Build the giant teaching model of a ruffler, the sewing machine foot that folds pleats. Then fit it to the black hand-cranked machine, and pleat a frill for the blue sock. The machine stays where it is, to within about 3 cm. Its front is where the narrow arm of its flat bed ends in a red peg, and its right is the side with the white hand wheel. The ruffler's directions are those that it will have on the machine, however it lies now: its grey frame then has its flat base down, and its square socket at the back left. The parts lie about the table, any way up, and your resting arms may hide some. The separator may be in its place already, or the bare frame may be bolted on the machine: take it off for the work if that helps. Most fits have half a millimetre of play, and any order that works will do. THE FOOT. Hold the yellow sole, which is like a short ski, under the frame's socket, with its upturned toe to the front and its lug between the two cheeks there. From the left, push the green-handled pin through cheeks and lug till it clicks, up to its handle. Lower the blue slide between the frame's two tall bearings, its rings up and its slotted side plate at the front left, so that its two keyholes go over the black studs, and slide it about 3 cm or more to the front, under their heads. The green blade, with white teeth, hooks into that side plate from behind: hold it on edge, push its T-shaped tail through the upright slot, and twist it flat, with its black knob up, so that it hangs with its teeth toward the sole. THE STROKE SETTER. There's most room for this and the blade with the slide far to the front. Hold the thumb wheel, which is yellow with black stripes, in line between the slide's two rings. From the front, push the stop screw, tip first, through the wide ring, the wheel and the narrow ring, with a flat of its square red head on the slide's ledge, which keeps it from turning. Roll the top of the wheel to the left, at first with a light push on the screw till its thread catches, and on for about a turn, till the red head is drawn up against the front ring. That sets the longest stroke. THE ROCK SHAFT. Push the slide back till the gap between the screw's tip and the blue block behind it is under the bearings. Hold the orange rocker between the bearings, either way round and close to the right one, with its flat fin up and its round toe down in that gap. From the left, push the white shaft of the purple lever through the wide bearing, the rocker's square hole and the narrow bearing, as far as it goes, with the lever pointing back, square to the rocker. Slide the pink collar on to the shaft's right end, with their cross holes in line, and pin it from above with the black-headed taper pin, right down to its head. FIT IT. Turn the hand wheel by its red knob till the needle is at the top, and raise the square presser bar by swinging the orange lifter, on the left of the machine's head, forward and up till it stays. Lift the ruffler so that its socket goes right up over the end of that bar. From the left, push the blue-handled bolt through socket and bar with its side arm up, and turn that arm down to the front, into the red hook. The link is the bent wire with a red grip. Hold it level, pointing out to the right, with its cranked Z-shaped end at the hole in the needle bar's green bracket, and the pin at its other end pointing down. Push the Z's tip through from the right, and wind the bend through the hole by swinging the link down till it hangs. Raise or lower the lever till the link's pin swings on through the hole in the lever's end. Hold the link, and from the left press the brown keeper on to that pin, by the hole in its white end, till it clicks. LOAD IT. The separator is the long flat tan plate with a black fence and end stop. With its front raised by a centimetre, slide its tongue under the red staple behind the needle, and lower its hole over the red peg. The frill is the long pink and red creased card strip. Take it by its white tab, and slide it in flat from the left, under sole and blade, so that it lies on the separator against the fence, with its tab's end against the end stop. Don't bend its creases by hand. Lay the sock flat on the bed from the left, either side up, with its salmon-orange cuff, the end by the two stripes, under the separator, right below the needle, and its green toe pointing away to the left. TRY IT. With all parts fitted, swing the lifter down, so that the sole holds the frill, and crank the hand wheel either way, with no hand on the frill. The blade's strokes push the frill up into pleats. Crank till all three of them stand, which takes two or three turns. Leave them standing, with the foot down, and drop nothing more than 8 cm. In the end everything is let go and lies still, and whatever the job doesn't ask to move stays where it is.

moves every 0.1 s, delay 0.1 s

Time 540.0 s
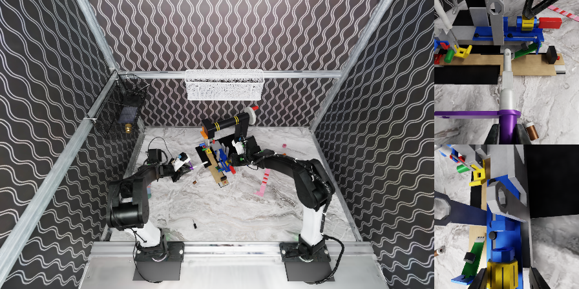C550 R517705389445574540583542537039 L464700372574554540545504411016

R492502498501498504500 L505499499499503498490
R490503498501498504500 L505499500499503498490
R490507497501498504500 L505499500499503498490
R489508497500498503500 L504499500499502498490
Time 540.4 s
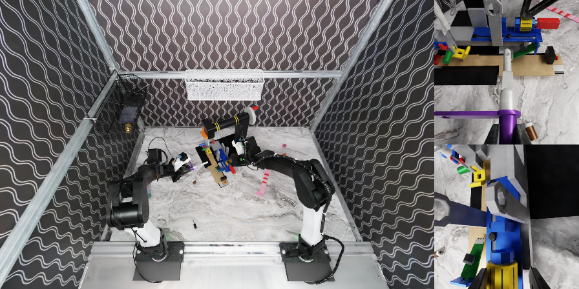C550 R517706389445573541583542537039 L465700372575554539544503410016

R490509496499498503500 L503499499
R491512495498498502500
R492512495498498502500
R493512495498498501500
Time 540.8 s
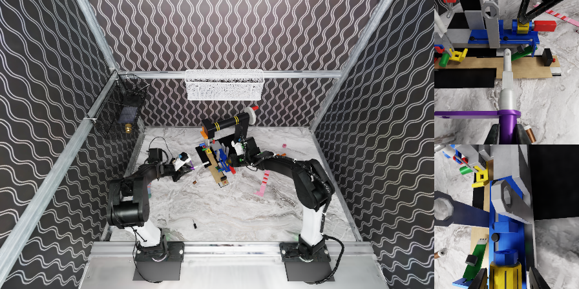C550 R516706389444572541582543538039 L466700372576553537543502410016

R493511496498498501500
R493509497499498502500
R494509497
R494509497
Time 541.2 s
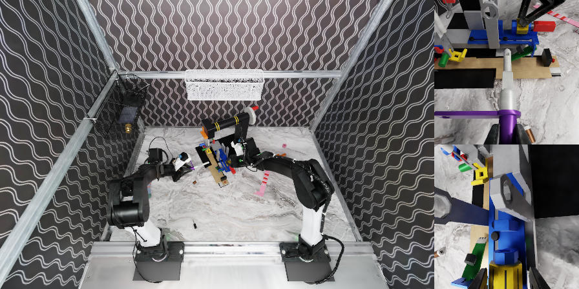C550 R516707388444572541582543538039 L466699372576553537543502410016

R494508497
R495504498
R496500499
R498498500
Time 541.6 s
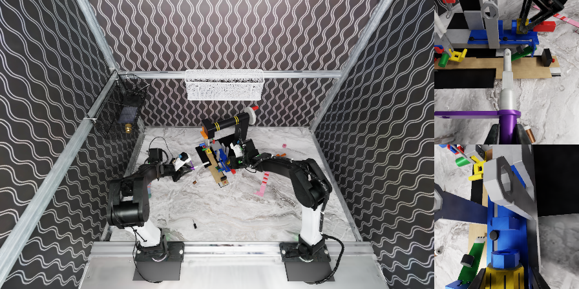C550 R515709388443572539581544538039 L466699372576553537543502410016

hold
hold
hold
hold
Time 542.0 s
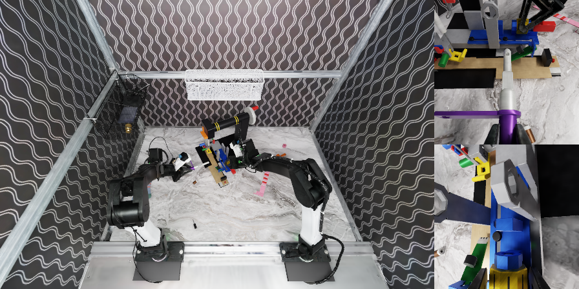C550 R514709388442571539581544539039 L466699372576553537543502410016

R501500500500500499486
R501500500500500499486
R501500500500500499492
R501500500500500499495
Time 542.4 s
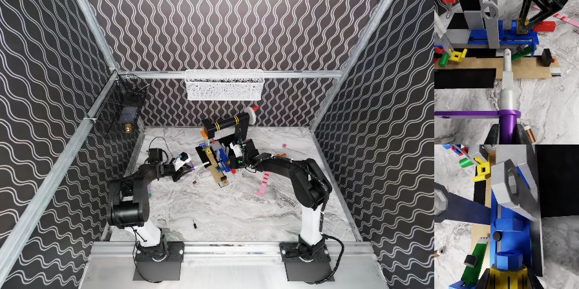C550 R514709388442571539581545539030 L466699372576553537543502410016

R501500500499500499495
R501500500500500500495
R501500500500500500505
hold
R504502501501501495500
R507504502503502491500
R507504502505502488500
R507504501506502485500
R509505501507502482500
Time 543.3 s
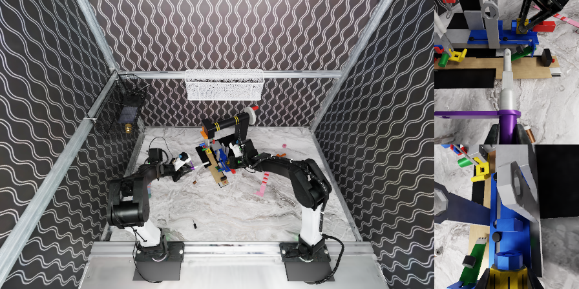C550 R514709388445573541582540540030 L466699372576553537543502410016

R511506500508503479500
R512505500508503477500
R512505500509503476500
R512504500509503475500
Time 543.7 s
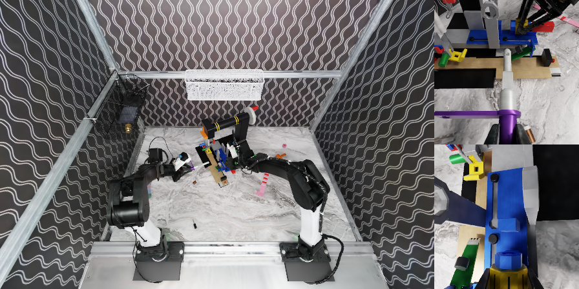C550 R514709388457576548588523542030 L466699372576553537543502410016

R512503501509503475500
R512503501509503476500
R511502502509503476500
R511501502509503476500
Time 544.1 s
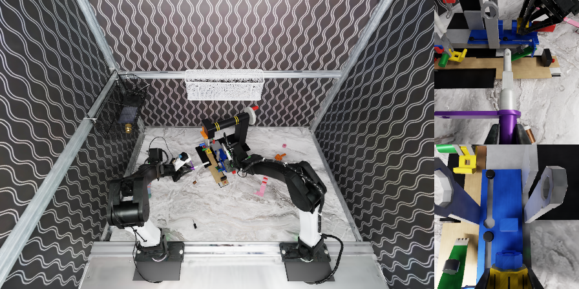C550 R515709388473578556591501542030 L466699372576553537543502410016

R511501502509504476500
R511501502509504476500
R511500501509504476500
R510500501509503478500
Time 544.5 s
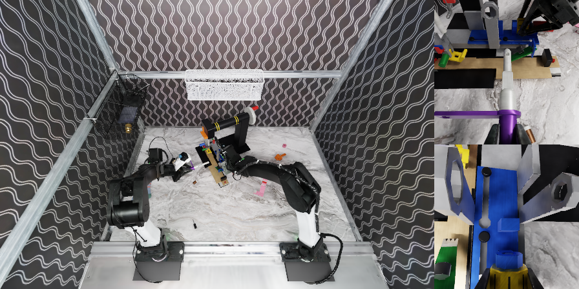C550 R515709388489577563589480541030 L466699372576553537543502410016

R508500500508503479500
R508500500507502481500
R508500500507503481500
R506501499505502486500
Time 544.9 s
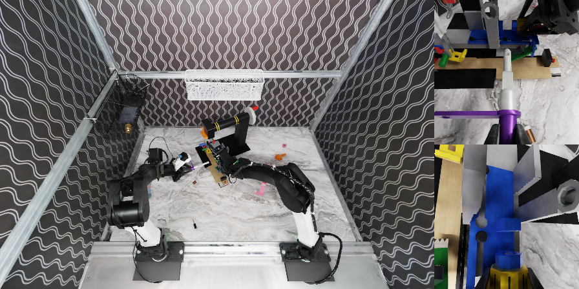C550 R515709388501572569584462538030 L466699372576553537543502410016

R503502499503501489500
R502502498501501493500
R502502498501501494500
R502502499500501496500
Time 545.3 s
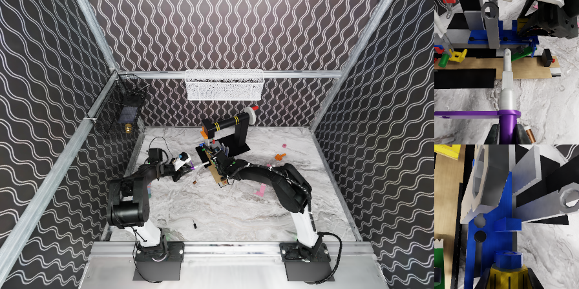C550 R515709388507570571582455536030 L466699372576553537543502410016

R502502499500500496500
R502502498500500496500
R502502499500500497500
R502502499500501497500
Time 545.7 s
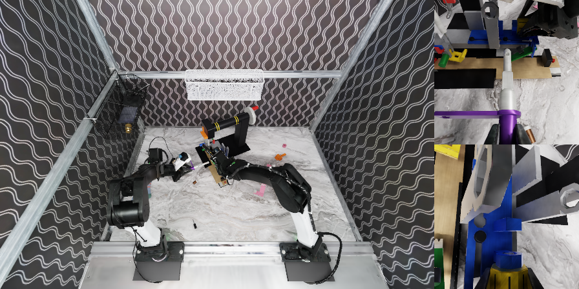C550 R515709388507570571581454536030 L466699372576553537543502410016

R502502499
R502502499
R502502499
R502502499
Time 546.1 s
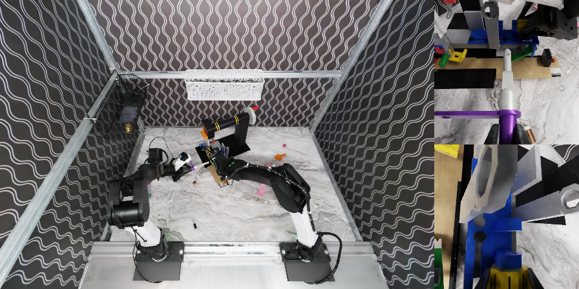C550 R515709388509569572580452536030 L466699372576553537543502410016

R502502499
R502502499
R502502499
R502502499500500500514
R501502499500500500510
R501501499500500500506
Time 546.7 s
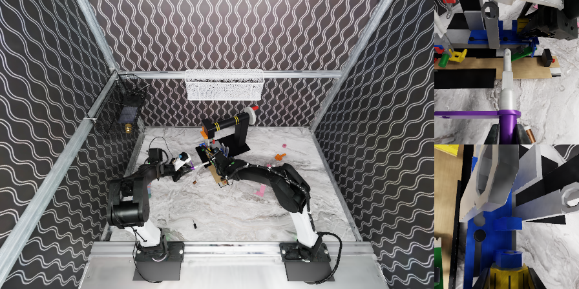C550 R515709388510569572580451536037 L466699372576553537543502410016

R499502499
R499502499
R499502499
R499502499
R497500498
R495498497
R493493496
R491490495
R489486494
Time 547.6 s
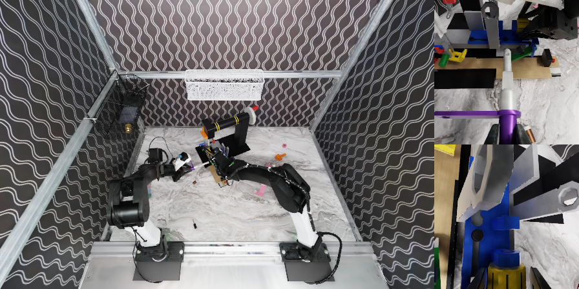C550 R515709388510569572580451535040 L466699372576553537543502410016

R488481495
R491482499
R492483501
R493485503502500502500
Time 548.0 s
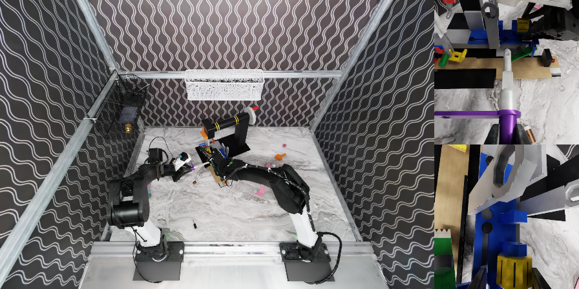C550 R514708386511571570579451537040 L466699372576553537543502410016

R493485503503500502500
R492485503503500503500
R492485504503500503500
R493485504503500503500
